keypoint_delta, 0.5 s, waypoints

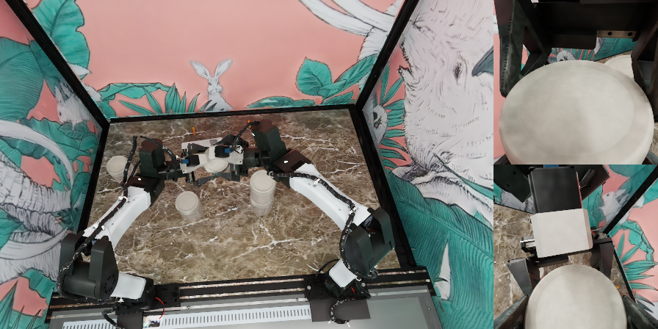R -101 690 410, -92 37 17, 2 -37 93, 82. L -119 740 428, 93 21 30, 20 37 -91, 84. Camera 992, -2 87 49, 100 2 0

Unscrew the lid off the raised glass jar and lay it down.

R501487524540517447481536409 L497495530471504426538536401
